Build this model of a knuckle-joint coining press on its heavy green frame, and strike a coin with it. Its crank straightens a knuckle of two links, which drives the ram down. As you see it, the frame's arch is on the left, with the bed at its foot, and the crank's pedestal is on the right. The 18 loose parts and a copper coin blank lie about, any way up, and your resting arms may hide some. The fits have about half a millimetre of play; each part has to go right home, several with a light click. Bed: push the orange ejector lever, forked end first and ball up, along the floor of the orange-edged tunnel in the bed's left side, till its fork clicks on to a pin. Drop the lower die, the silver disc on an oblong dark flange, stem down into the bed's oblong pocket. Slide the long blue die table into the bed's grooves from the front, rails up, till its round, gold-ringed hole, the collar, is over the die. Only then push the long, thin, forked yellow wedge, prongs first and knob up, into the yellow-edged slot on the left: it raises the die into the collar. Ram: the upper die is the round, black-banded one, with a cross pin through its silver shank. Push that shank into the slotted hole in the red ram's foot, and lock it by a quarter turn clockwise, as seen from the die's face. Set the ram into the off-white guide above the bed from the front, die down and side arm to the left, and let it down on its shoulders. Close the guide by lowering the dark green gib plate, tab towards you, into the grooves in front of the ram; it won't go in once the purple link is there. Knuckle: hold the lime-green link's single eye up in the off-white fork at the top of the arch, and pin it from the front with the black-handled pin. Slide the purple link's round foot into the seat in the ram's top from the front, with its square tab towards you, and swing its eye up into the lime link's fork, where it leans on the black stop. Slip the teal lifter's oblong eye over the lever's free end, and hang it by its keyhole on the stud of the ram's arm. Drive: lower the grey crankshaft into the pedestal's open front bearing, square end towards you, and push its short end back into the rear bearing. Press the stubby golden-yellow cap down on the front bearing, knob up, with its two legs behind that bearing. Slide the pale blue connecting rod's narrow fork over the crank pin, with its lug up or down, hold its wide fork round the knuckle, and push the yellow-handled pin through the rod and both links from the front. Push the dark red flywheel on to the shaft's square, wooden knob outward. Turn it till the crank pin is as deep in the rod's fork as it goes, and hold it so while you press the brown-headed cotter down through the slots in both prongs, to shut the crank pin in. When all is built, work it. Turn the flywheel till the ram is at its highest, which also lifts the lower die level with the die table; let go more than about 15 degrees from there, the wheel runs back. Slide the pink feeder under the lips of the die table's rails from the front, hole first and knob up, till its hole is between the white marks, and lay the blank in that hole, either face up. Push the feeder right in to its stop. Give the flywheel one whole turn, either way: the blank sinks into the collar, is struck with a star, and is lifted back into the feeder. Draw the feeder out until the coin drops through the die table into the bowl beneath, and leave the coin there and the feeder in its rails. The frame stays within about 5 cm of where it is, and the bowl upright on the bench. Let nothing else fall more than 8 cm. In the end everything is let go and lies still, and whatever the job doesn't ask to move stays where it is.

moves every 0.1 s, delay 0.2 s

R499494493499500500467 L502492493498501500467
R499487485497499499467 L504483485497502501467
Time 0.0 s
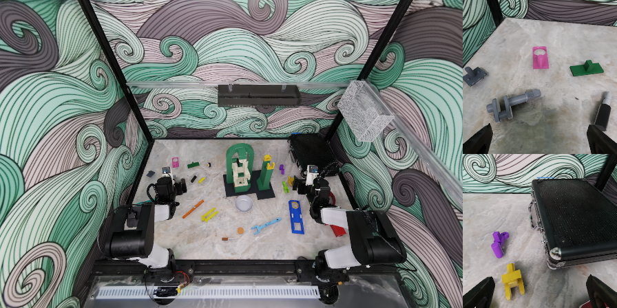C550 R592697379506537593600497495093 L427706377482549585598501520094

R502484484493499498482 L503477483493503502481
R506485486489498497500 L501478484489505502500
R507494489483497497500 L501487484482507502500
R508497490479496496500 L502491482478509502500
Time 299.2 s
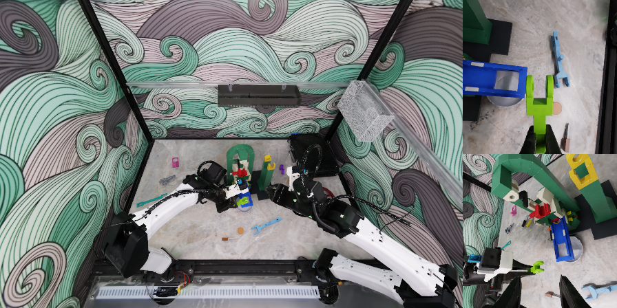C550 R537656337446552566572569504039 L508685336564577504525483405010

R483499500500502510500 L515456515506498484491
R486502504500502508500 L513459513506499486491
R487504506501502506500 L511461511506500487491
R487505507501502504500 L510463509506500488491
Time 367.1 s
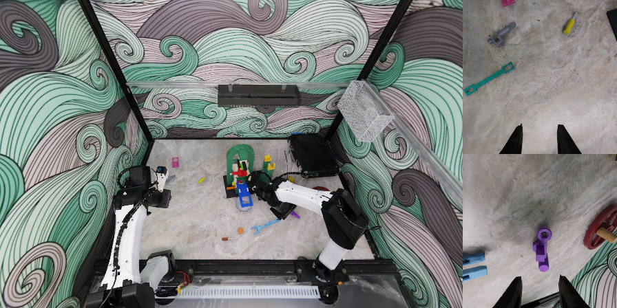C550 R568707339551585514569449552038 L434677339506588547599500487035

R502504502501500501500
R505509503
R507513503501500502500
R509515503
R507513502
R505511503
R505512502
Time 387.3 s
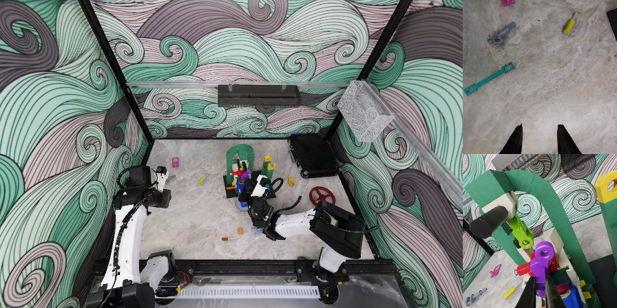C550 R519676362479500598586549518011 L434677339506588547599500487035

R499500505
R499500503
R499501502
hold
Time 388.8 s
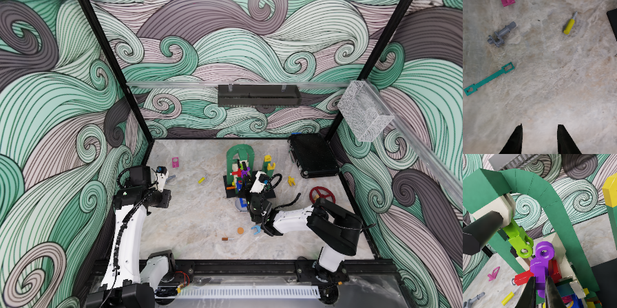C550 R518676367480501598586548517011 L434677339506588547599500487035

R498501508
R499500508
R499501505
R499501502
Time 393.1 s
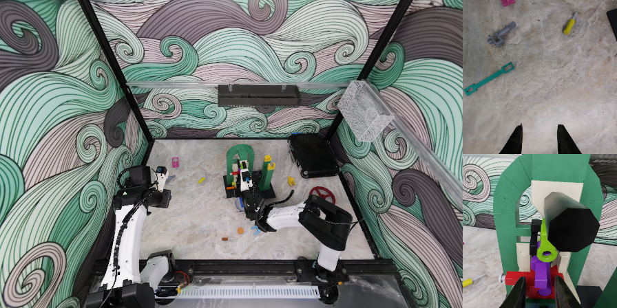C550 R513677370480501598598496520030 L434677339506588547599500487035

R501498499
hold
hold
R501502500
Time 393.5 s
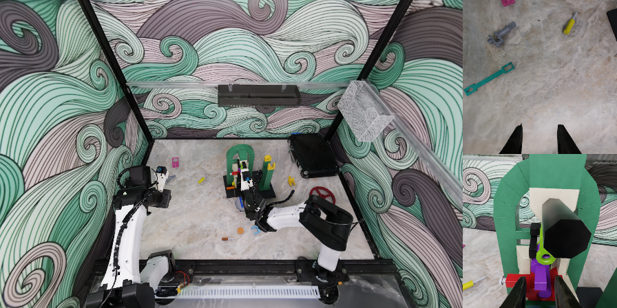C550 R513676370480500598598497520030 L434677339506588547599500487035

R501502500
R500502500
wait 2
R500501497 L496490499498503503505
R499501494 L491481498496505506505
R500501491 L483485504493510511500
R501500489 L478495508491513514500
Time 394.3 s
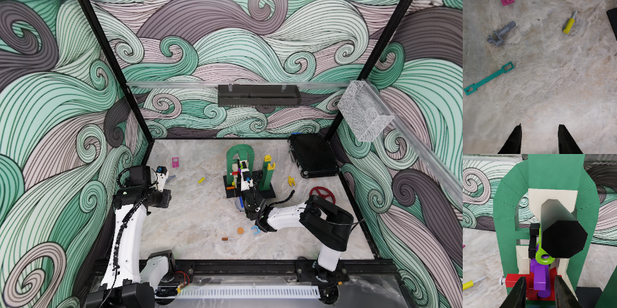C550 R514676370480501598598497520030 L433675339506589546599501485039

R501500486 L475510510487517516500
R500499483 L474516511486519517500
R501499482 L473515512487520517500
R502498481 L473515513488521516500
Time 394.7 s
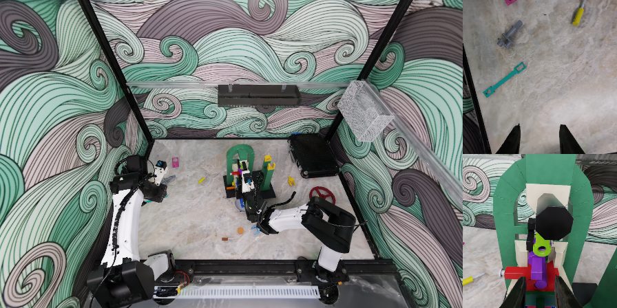C550 R515677367481502598598496519030 L427676344500594535595510472039

R513498479498501501500 L472515513488521515500
R524499477495503500500 L472516514488522514500
R535501485492504498500 L473516513488521513500
R540506494489505496500 L474515513489520512500
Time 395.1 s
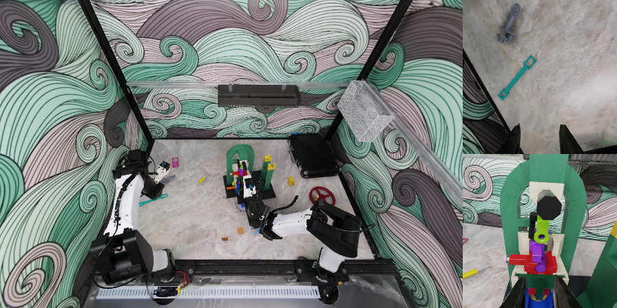C550 R518676360481502598598496519030 L419683348493597522586517452039

R534514501488504494500 L479511510492517510500
R536520502485503493500 L478512510491517509500
R537523500483501493500 L476515510489519509500
R540522496481498493500 L473520511486521509500
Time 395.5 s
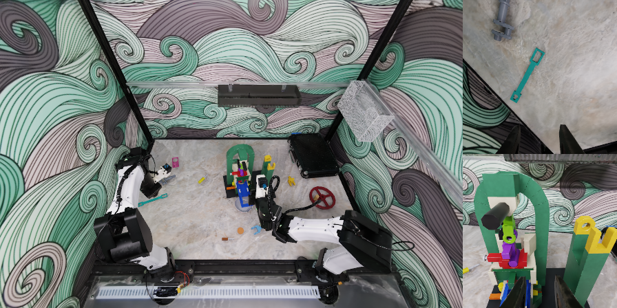C550 R530673359486509599599499514030 L413688351488598513575518436039

R540521494479496493500 L473524509484522509500
R539525492477494492500 L474523507485521507500
R538529491475493491500 L475522506485521506500
R527531491478493491500 L480516504489516505500
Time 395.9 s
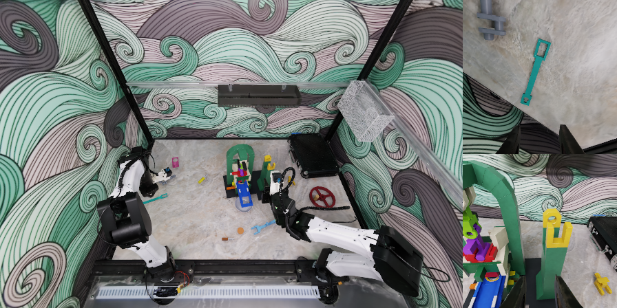C550 R545671359487522597599500513030 L406697354483598501560512421039

R526530490478493491500 L483517502490514504500
R528527489478493492500 L485519500491513503500
R533520490479494493500 L485523500491512503500
R535513489480494494500 L487524498492509502500
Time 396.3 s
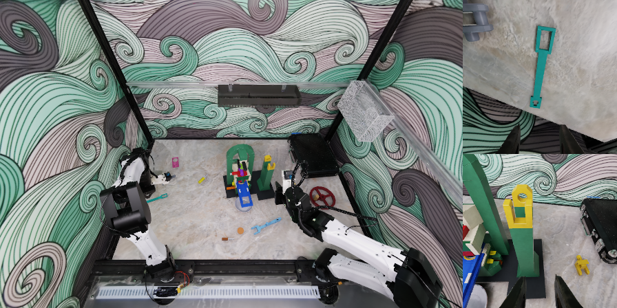C550 R558678358488540591599497515030 L401702356479598495548506412039

R532510487480493494500 L490525496493506501500
R531510485479493494500 L492525493494505501500
R531507484478493494500 L495519493495503500500
R531504484476493494500 L497513493496502500500
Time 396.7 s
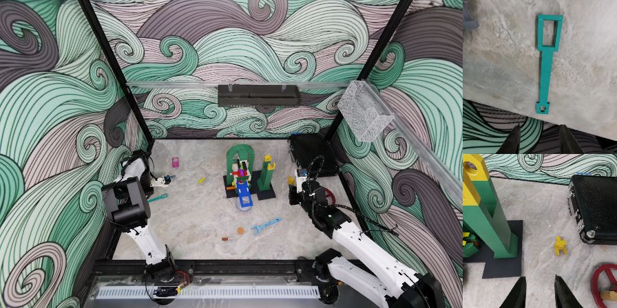C550 R573680356492555583599496513030 L397709357476597493542504409039

R525502486479493494500 L499507495496501500500
R524501484477493495500 L500506493496501499500
R524503482476493495500 L500506492495501499500
R520502483479494497500 L501506492495501499500
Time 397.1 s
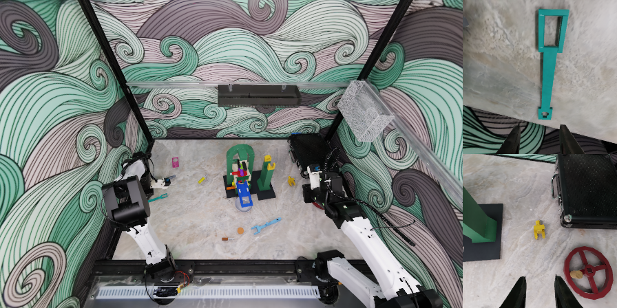C550 R585678354496569572599494512030 L397710358476597494541504409039

R514501480481494499500 L501505492496501499500
R508503476483494501500 L501504493496500499500
R506501477484495502500 L501502494
R505500480487496502500 L501501496
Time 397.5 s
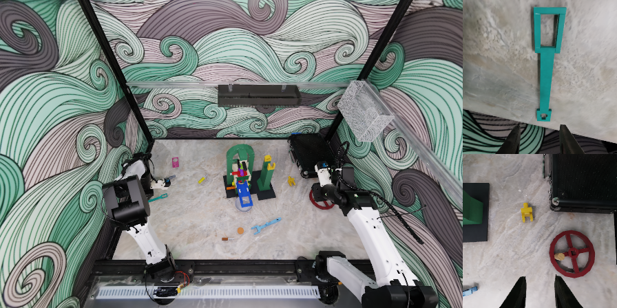C550 R593677351498580560599493513030 L396712357476597492540502408039

R501501483489496503500 L501499498
R498501484491496504500
R497501485492496504500
R496499487494497504500
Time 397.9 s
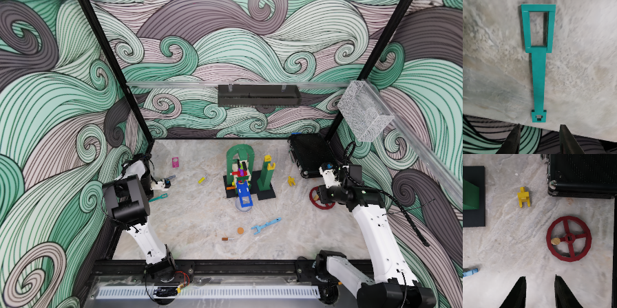C550 R596677346497585553599496513030 L397712355477597489540499408039

R496497488494497504500 L499499502
R497496488495497504500 L499499502
R497495491496497503500 L499499502
R496496493497497502500 L499499502
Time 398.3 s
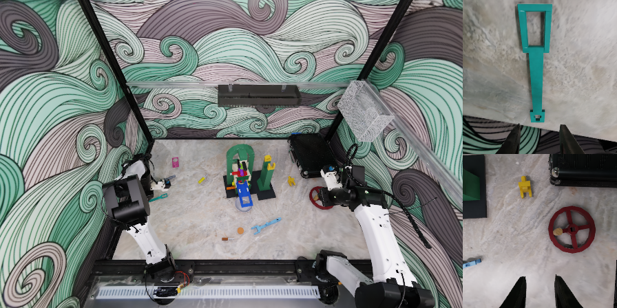C550 R597677343495587549599499512030 L397712355477597489540499408039

R495497495498497502500 L499499502
R495496497498497502500 L499499502
R495496498499497502500 L499499502
R495497498498497502500 L499499502
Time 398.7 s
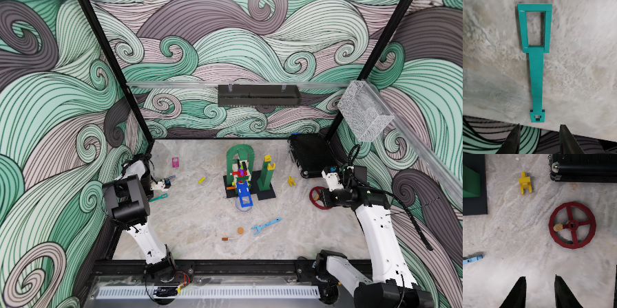C550 R597677342494588548599500512030 L397712355477597489540499408039

R496498499499497501500
R497500499
hold
hold
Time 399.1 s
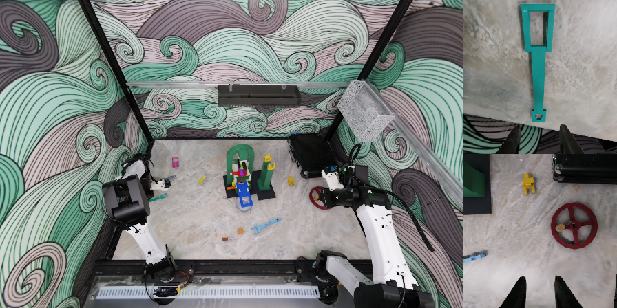C550 R596676341492588547599501514030 L397712356477597489540500408039

hold
hold
hold
L499506500
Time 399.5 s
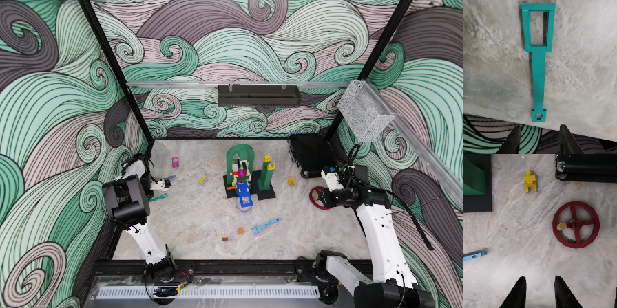C550 R596676341492588547599501515030 L397712356477597489540500408039

L497512500
L496517499
L497519498
L499518497
L499515498
L499513497
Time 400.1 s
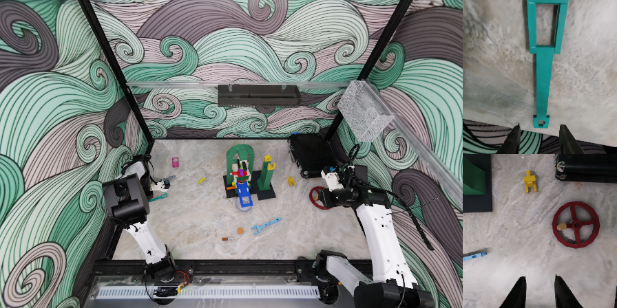C550 R596676341492588547599501515030 L395716356476597489541500409039

L499512496
L500512496
L501511496
L501511496
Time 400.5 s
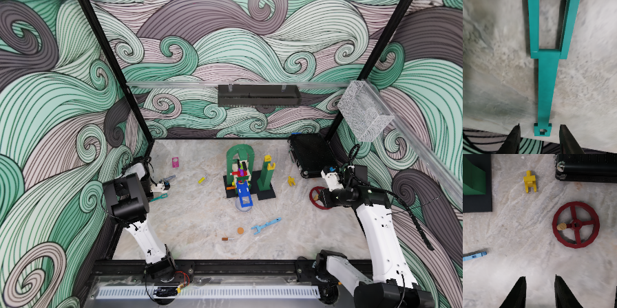C550 R596676341492588547599501515030 L394718356476597490541501409039

L501510495
L501508495
L502507495
L502506495
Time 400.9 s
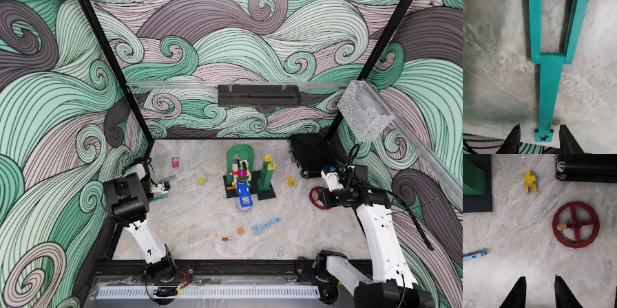C550 R596676341492588547599501515030 L394720356476597490541501409039

L502506495
L502506495
L502504496
L501502498
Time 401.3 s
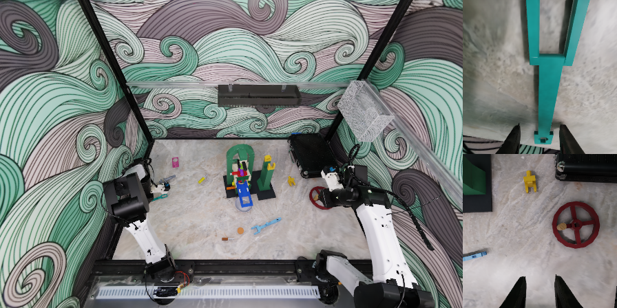C550 R596676341492588547599501515030 L394721355476597490541501409039

L501501499
L501501499
L501501499
L501501499
L501501499
L501501499
hold
L501501499
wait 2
L501501499499500499461
L501501499499500499461
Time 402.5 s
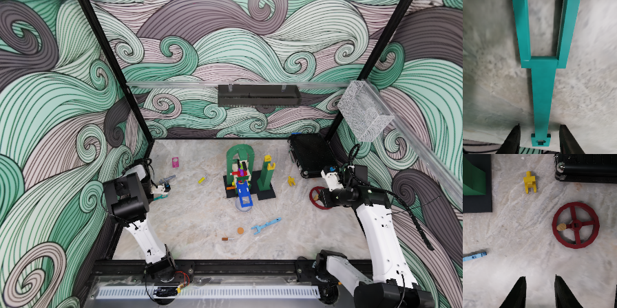C550 R596676341492588547599501515030 L394721355476597490540500408039

L501499500500500499482
L501499501500500499490
L501499501500500499490
L501499501500500499490
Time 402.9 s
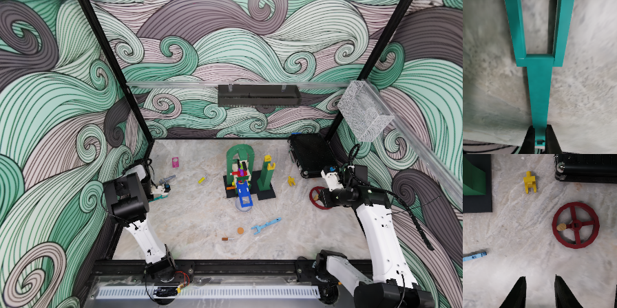C550 R596676341492588547599501515030 L394721355476596489540499408011

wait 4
L501497501
L501495501
L501491501
L501486501
L507473504501502500490
L514460508502505500490
L527461511503508500490
L538464513504511501490
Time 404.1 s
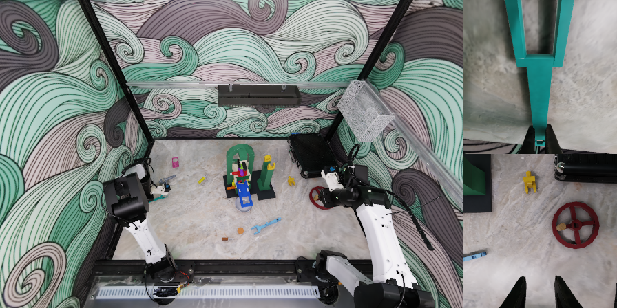C550 R596676341492588547599501515030 L395719354478596486540496408012

L545472512504512500490
L546482510504510500490
L544488508504507500490
L544492507504506501490
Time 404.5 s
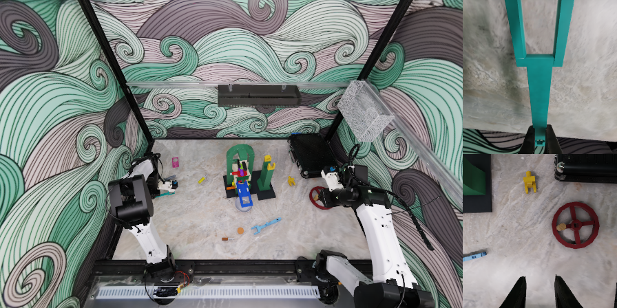C550 R596676341492588547599501515030 L408712359476597491525498403012

L545493502503506501490
L544493498503506501490
L539493496502505501490
L526491497503502501490
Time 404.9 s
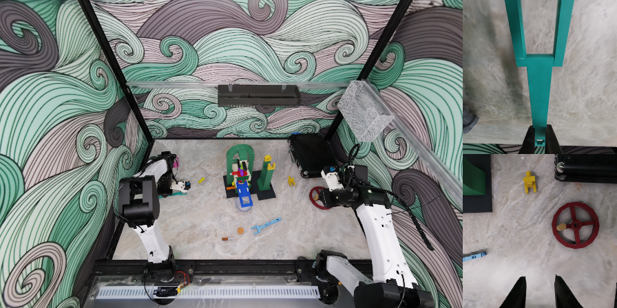C550 R596676341492588547599501515030 L423713360475597493514496401012

L521491500504504501490
L519493501504506501490
L519493503505507501490
L516491506506506501490
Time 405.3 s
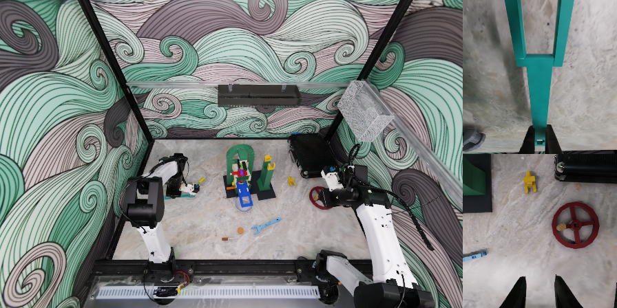C550 R596676341492588547599501515030 L431714358474596493508495400012

L509494507506503501490
L504496507506502501490
L503499506506501501490
L503500506505501501490
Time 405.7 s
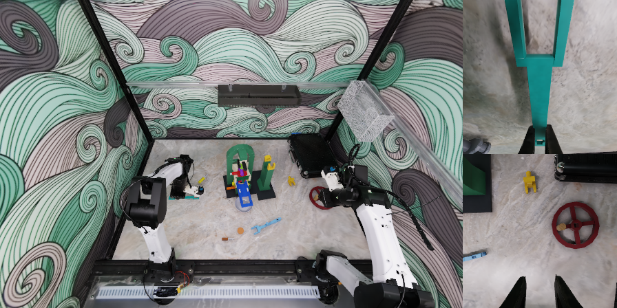C550 R596676341492588547599501515030 L435715359474596495503495400012

L503501507505502501490
L503502508505502501490
L503502506504502501490
L503500505504502501490
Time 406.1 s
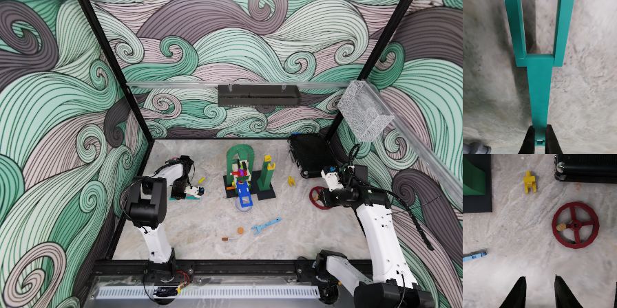C550 R596676341492588547599501515030 L435717359474597496503497400012

L502499505503501501490
L502498504503501501490
L502497504503501501490
L501497504
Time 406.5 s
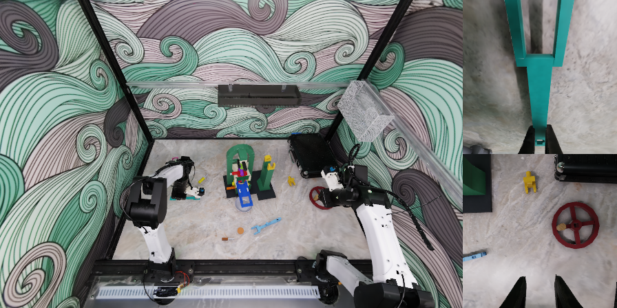C550 R596676341492588547599501515030 L435718359474597497502498400012

L501497503
L500497503
L500497502
L500497501
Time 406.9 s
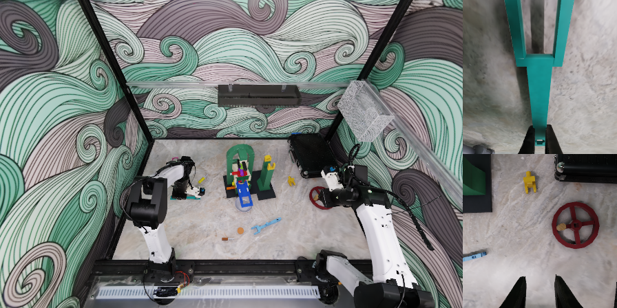C550 R596676341492588547599501515030 L436718360474597499501499400012

L500497501
L500497500
L500497500
L500498500
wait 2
